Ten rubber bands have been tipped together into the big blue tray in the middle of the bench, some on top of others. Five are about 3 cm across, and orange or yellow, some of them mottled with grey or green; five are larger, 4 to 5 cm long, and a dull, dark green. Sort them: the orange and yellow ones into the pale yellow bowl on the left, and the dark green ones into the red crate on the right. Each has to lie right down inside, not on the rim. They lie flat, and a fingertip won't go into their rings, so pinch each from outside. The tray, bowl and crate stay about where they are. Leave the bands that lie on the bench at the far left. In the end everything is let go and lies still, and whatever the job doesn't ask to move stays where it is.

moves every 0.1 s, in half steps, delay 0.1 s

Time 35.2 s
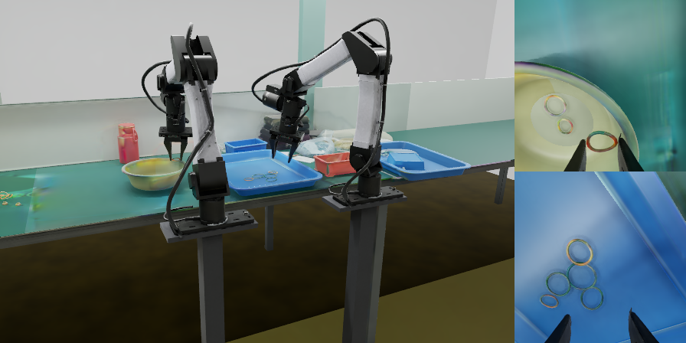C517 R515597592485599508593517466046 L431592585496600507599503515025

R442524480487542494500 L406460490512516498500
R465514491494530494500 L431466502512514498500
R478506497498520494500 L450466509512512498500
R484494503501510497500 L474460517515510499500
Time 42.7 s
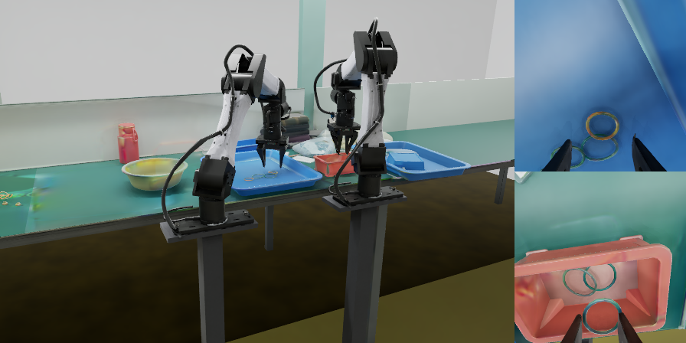C517 R572595613500600504597499524028 L513602605503600502598497482050

R493480517506498504500 L506488506
R495488510 L505492502
R497494503 L503496501
hold
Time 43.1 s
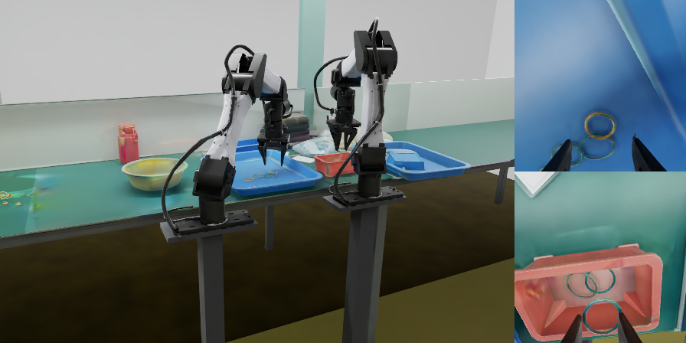C517 R572593615498600506597500525028 L514601606502600504598498483050

hold
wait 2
R502502493 L500510500498500501500
R502506487 L497522499495500504500
R504508486 L497536497491500505500
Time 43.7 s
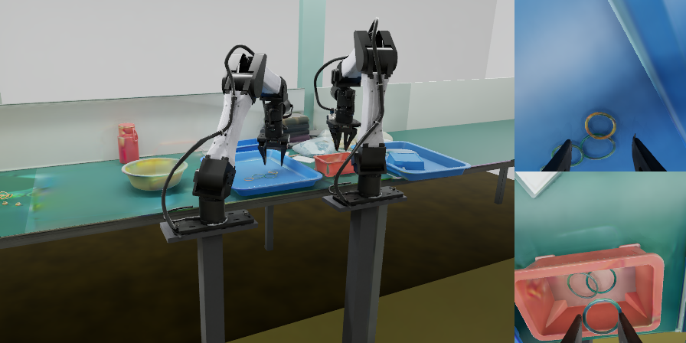C517 R571593615498600506597501525028 L514601606502600504599499483050

R503512484 L496546493489500506500
R503526484497500499500 L497540491491500503500
R501536483 L497530492492500503500
R502548480495500498500 L497518492
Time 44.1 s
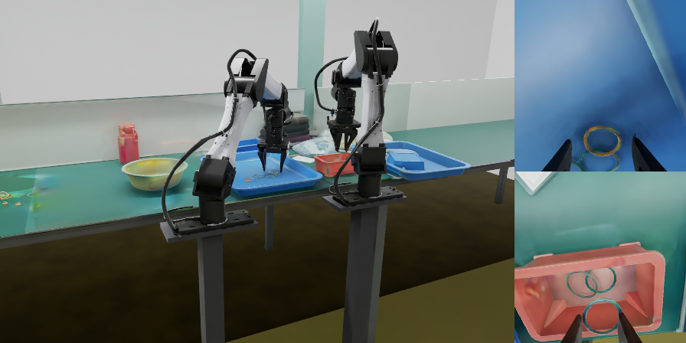C517 R572595615498600507597501525028 L513606606500600499599500483050

R501558478493500498500 L498514494
R501560478493500498500 L499510496
R502562476490500497500 L499510496
R502552476489500498500 L499508496498500501495
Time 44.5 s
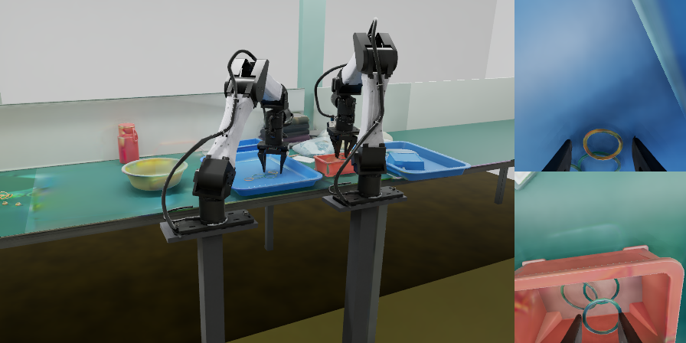C517 R572601614498600507597501525028 L513607605499600498599500483050

R501544478490500497500 L499508496498500501495
R501532483493500498500 L499508496498500501491
R501526485493500498500 L499508496498500501491
R502522487493500498500 L499506496498500501491
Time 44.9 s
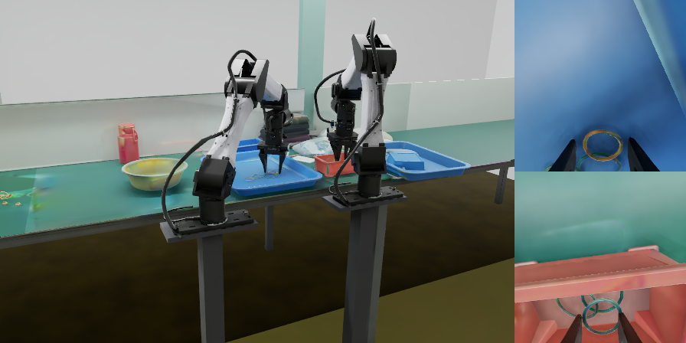C517 R572604613498600505597501525028 L513607605499600498599500483038

R502522487493500498500 L499506496498500501491
R501520491495500498514 L497506497498500501491
R501518496495500498513 L497506497498500501491
R501518496495500498507 L495506498498500501491
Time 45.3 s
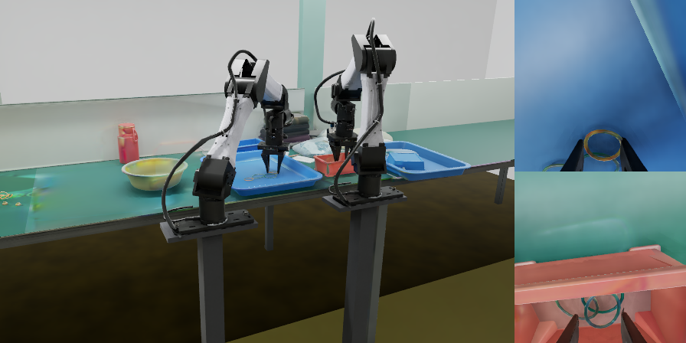C517 R572605613498600504597501525040 L514607605500600498599500483029

R499516498 L497506497498500501495
R499512498 L497506497498500501495
R500510500 L497506497498500501495
R500510500 L497504497498500501506
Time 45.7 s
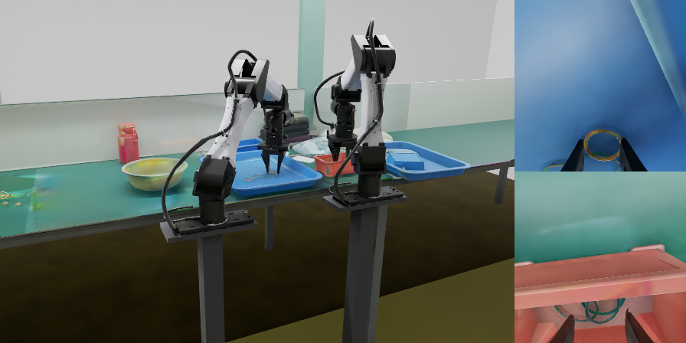C517 R572605613498600503597501525040 L514607605500600498599500483029

R500510500 L499504496
R500508500 L499504496
R500506500 L499504496
R501504497 L499504496
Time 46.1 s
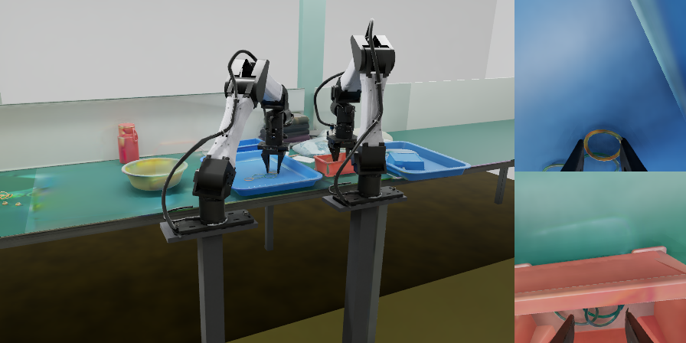C517 R572606613498600503597501525040 L514607605500600498599500483029

R503502497 L499504496
R501502497 L499504496
L499504496
R501502497 L499504496
L499504496
L499504496
L499504496
L499504496
L499504496
L499504496
L499504496
L499504496
L499504496
L499504496
L499504496
L499504496
R499484504507498502500 L500488500502500499500
R499470511515500501500 L501474504506500498500
R498438518528494503500 L503440509515500495500
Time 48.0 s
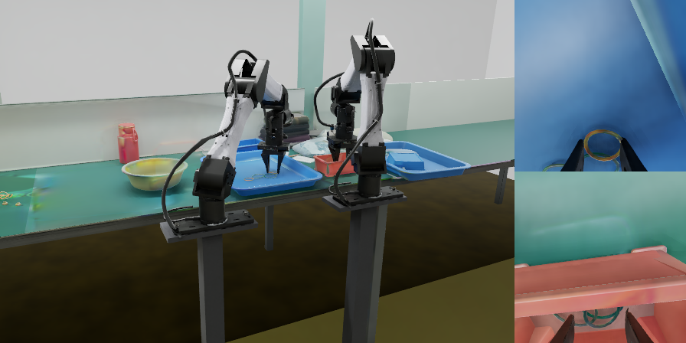C517 R572606612498600503597501525040 L514607605500600498599500483029

R496410527539490504500 L506408517525498492500
R480404522541478503500 L490376514532498489500
R466412512539466502500 L477346518542496486500
R435442497525450500515 L444342515546494486500
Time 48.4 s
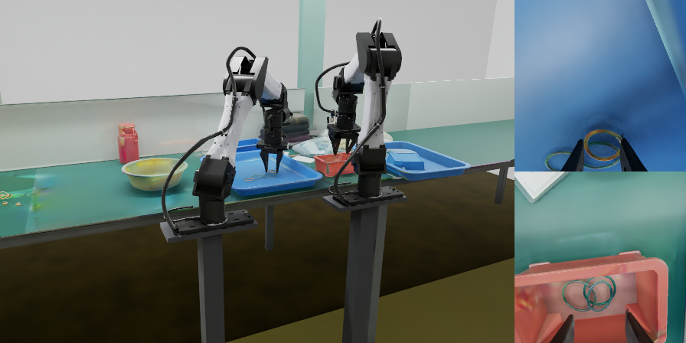C517 R570594616496597523595496531040 L512602602500600501599500483029

R416466484516440497515 L412360507543492490500
R392486474506430494507 L375398488533490497500
R382490469504426494500 L359428476526492502500
R368488465504422494500 L343440467522494503500
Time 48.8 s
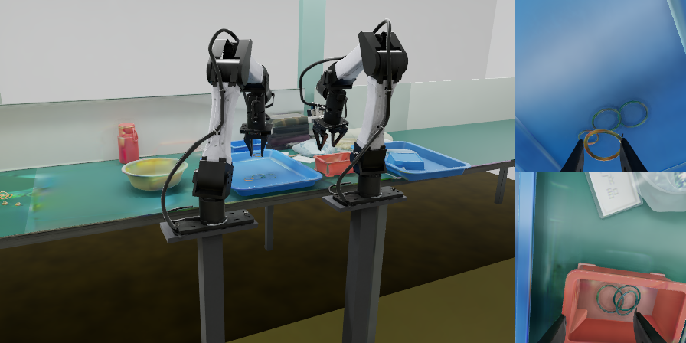C517 R554591612490596525579493561055 L494591598502599513600499491029

R361488465504422492500 L333442464521496506500
R354488469502420493500 L327440464521498506500
R353486472501422491500 L325440464520500508500
R359496472501426489500 L329444463517504507500
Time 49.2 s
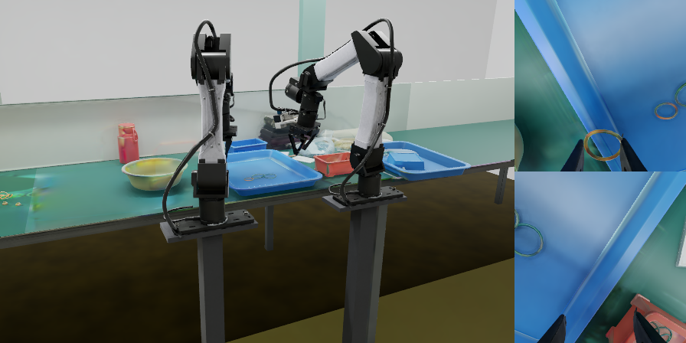C517 R530593604485597517545492589055 L464590588497599512600503500029

R363504471498428488500 L335448461515506506500
R379516474497436486500 L348454463511508502500
R390522476497440486500 L361460465509510501500
R413524481495452487500 L382464481510512499500
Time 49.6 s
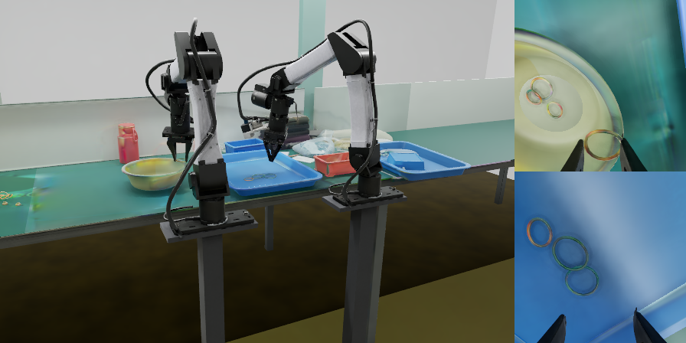C517 R510598599489599508511493599055 L436590577497600508600503505029

R430524486496462489500 L393468496510512499500
R454516495497476492500 L420470508511512501500
R472508497499484496500 L439466514513512502500
R484496501500490500500 L465460522516510503500
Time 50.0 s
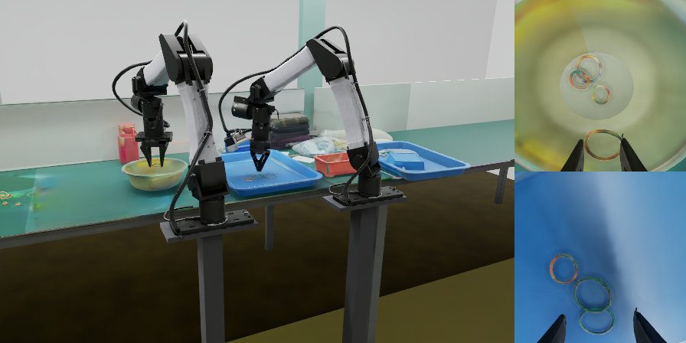C517 R502604596495600503497497600055 L422592573500600504600500503029

R485488505501492502500 L477456527516508505500
R487486505501494504500 L484456529516506505500
R487486505501494504500 L484456529516504505500
R489486504501494502500 L484458529516502505500
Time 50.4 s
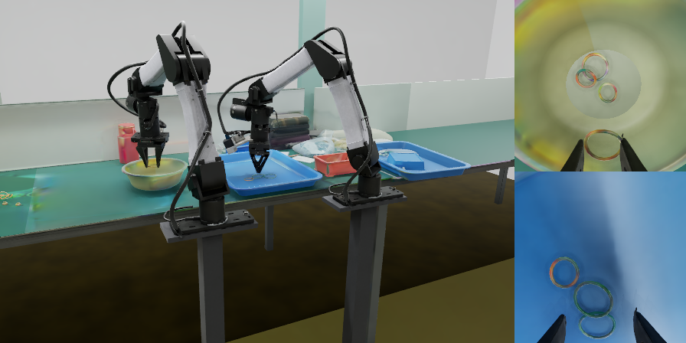C517 R502604596495600503496497600055 L421592572500600504600500501029

R489486504 L486458528516500505500
R489490504 L488464521514500504500
R494494500 L494474513511500502500
L496480506507500502500
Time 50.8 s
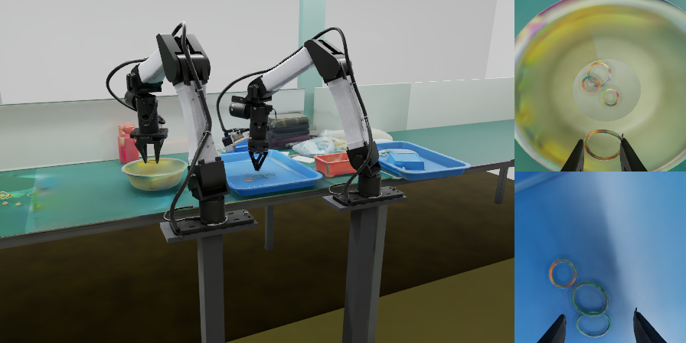C517 R501603597494600503494496600055 L420589575500600509600500500029

L498482505505500502500
L497484503
L498486501
L500492500
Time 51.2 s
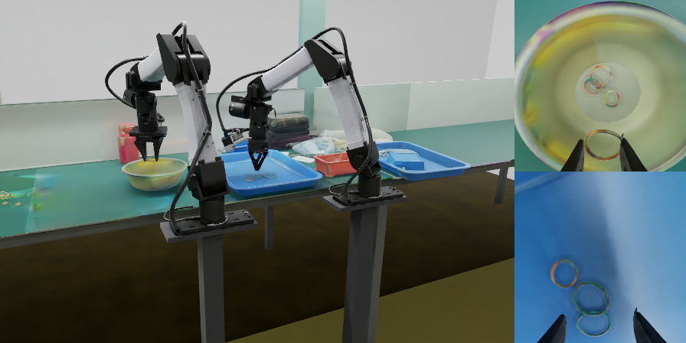C517 R501603597495600503493496600055 L420588576499599511600501500029

hold
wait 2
R499504496 L501504496
R499508492 L500508494
R501516491 L502524493
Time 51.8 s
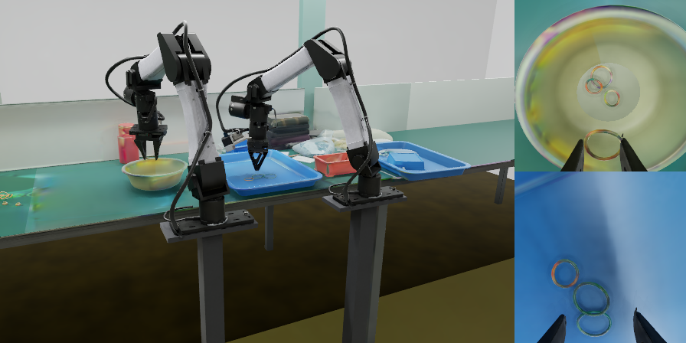C517 R501603596495600503493496600055 L419587576499599511600501500029

R508522491498502494500 L503542490
R510526492496504493500 L509566484494500496500
R513528494496504493500 L514584478491500492500
R513526494496504493500 L514586478491500492500
